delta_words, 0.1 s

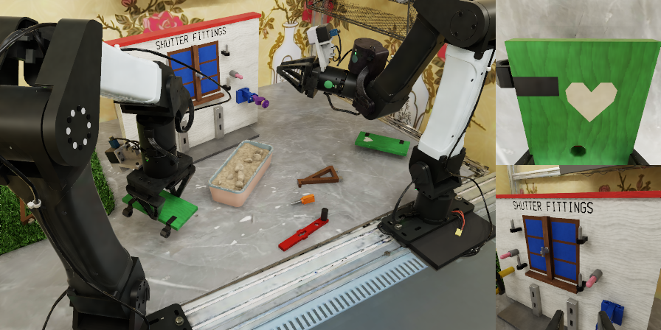R 82 325 871, -92 -10 38, 38 1 92, 25. L -154 464 557, -7 99 12, 49 -7 87, 62. Camera 545, 0 56 83, 100 0 0

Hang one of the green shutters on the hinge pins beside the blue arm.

R right 0 tipaway 0 close 1 L right 17 up 30 away 47 tipaway 13 cw 8 tipleft 5 close 41
